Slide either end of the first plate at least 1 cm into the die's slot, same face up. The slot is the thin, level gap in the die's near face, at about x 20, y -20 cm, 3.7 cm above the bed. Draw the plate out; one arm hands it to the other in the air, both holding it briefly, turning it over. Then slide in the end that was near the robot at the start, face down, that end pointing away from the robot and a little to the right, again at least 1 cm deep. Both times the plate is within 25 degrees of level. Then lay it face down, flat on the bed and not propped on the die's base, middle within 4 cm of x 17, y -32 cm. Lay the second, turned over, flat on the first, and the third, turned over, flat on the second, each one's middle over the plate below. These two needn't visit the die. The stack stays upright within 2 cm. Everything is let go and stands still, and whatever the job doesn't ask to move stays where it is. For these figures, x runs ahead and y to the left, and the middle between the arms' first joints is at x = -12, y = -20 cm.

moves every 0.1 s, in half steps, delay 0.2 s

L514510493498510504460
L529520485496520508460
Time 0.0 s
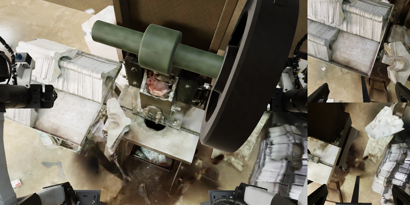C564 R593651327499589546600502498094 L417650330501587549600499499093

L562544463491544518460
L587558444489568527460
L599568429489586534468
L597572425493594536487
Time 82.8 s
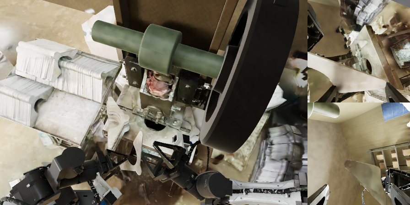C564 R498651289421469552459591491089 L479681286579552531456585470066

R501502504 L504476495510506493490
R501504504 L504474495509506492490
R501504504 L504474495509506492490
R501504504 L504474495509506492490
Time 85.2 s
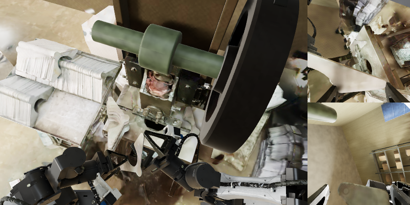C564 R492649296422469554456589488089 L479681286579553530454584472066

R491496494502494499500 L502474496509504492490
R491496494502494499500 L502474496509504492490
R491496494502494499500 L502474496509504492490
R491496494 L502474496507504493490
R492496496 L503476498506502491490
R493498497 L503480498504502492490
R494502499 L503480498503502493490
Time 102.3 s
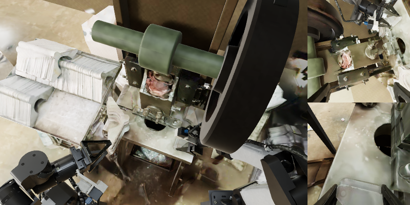C564 R527720315424563515516497599063 L471657292582525552472596497088

R492498506 L498516494487500499500
R494498502500502500519 L498514494487498499500
R494498499498502501519 L500514493487500499500
R494498499498500501513 L498514494487500499500
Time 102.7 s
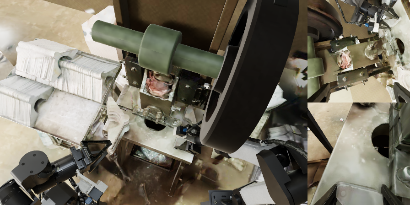C564 R526720316424562516517495598065 L471657292582526552472596496088

R496498498 L498514497487498499500
R496498498 L498514494487500499500
R496498498 L498514494487500499500
R496498498 L498514494489500498500
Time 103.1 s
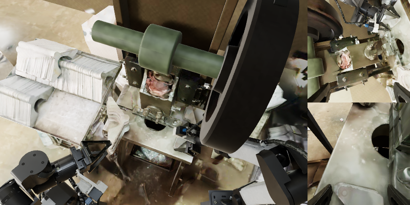C564 R526720316423562516517495598080 L471657292582526552472596496088

R496498498 L499512496489500498500
R499492496 L501512494489500498500
R503486491 L499514496489498498500
R502470470 L499512496489498498500
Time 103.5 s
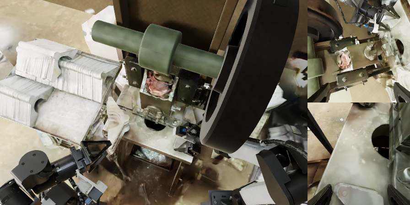C564 R526720316423562516517495598080 L470657292582526551473596495088

R501460448 L498514497490498499500
R495460421 L498514497489498498500
R494476401488504496500 L498514497489498498500
R497496410483506492500 L499512496489498498500
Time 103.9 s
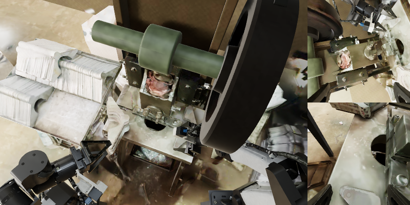C564 R524711312421558519516489598080 L470657292582526552473596495088

R504508430482508491500 L501514494489500498500
R513520462483510490500 L499514496489498498500
R518528476484510491500 L498514497489498498500
R519530485487508492500 L498514497489498498500
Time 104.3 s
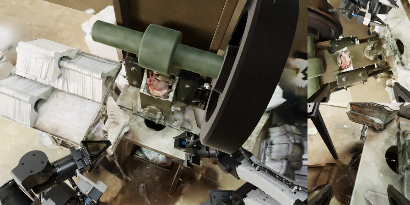C564 R521706302420558517514490599080 L470657292582526552473596495088

R514526486490506492500 L499514496487498499500
R511522488491504494500 L501514494487500499500
R511520488494502494500 L499514496487498499500
R511518488495502496500 L499514496489498498500
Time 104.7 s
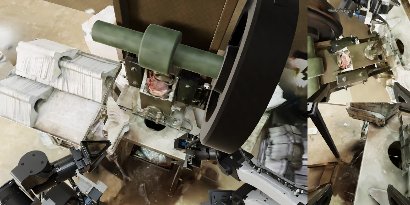C564 R522707301422560517517493598080 L470657292582526552473596495088

R511518488495502496500 L499514496487498499500
R511518488495502496500 L498514497487498499500
R509518489495502496500 L499514498487498499500
R509518489495502496500 L498514497487498499500
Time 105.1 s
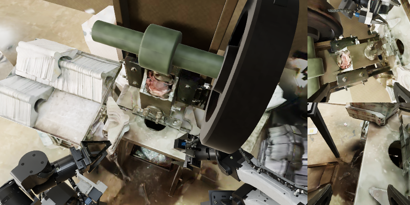C564 R522708301422560517517494598080 L470657292582526551473596495088

R509514492495502496500 L499514496487498499500
R507510493 L499514496489498498500
R506510494 L499514496487498499500
R506510494 L499514498487498499500
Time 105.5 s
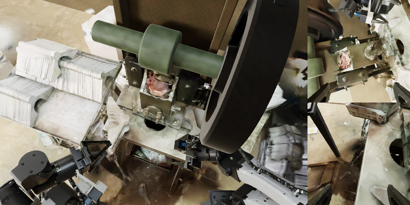C564 R522709300423561517517494598081 L470657292582526552473596495088

R506510494 L498514497487498499500
R506510494 L499514496489498498500
R506510494 L501514494487500499500
R506510494 L499514496487498499500
R506508494 L498514497487498499500
R504506495 L499514496487498499500
R502502496 L499514496487498499500
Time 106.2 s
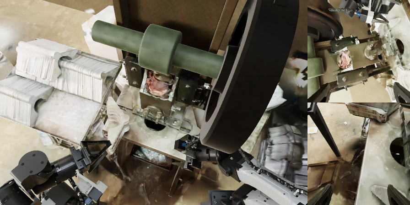C564 R523709300423562517517495598081 L470657292582526552473596495088

L499514496487498499500
L499514498487498499500
L498514497487498499500
L499514496489498498500
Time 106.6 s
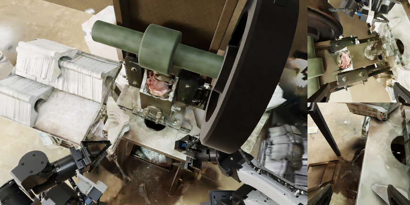C564 R523709300424562517518495598081 L470657292582526552473596495088

L501524502475494502493
L499534510458488506493
L496554522431474512494
L494574531410464520500
L490588531399452525500
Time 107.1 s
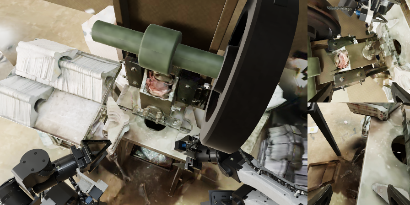C564 R523710299424562517518496598081 L471658293580531551471595488082

L482596527396444529500
L474596522400436534500
L470594516404432536500
L465590512408428542500
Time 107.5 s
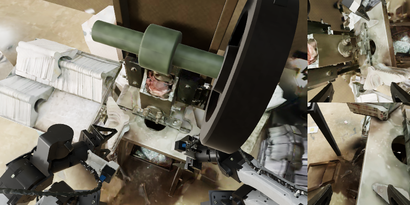C564 R523710299424562517518496598081 L471668300564562545467576443080

L460588505413426546500
L457584500420424554500
L453582498425422560500
L452574501439432556500
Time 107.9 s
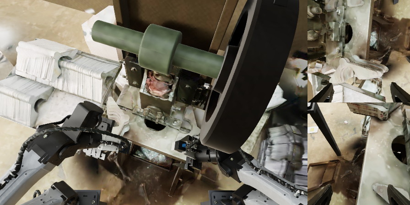C564 R523710299424562517518496598081 L470680306537589527479537409080

L453570505451440552500
L455564511469458536500
L460558520483472521500
L465542516494482509500
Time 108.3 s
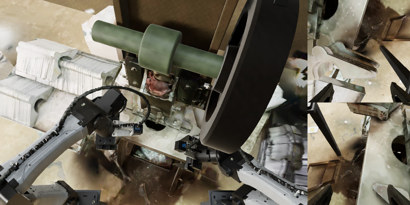C564 R523710299424562517518496598081 L468692311509599507501507400080

L477536508499488506500
L482530495496492505500
L484522487493494507500
L483516485490494507500
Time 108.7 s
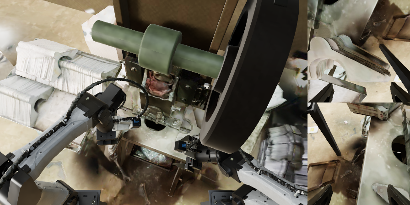C564 R523710299424562517518496598081 L465697316505600508509507401080

L481516482490494507500
L479516480488494508500
L481516479488496508500
L482516476488496508500
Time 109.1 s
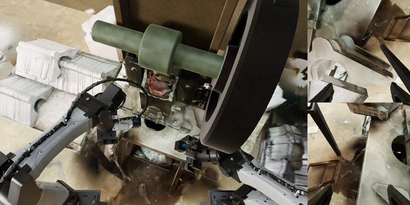C564 R523710299424562517518496598081 L465698317506599509509508401080

L482516476488496508500
L482516476488496508500
L482516476488496508500
L482516476488496508500
L484514480490496507500
L486510483492496506500
L489506488493496504500
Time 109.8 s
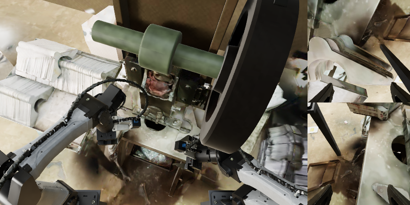C564 R523710299424562517518496598081 L464699316505600508509507401080

L491504489493496504500
L492502491495496503500
L492502491495496503500
L493502493495496503500
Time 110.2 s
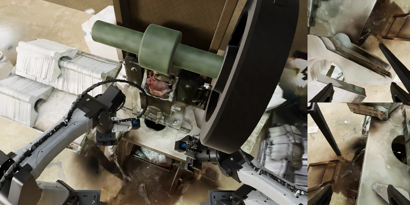C564 R523710299424562517518496598081 L464699316504600507509506401080

L493502493495496503500
L493502493496496505500
L493502493496496505500
L493502493495496503500
L496502493
L496502493
L496502493
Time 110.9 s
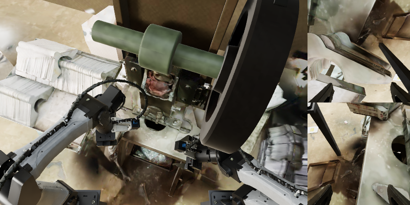C564 R523710299424562517518496598081 L463699316504600506509506401080

L496502493
L496502493
L496502493
L497502495
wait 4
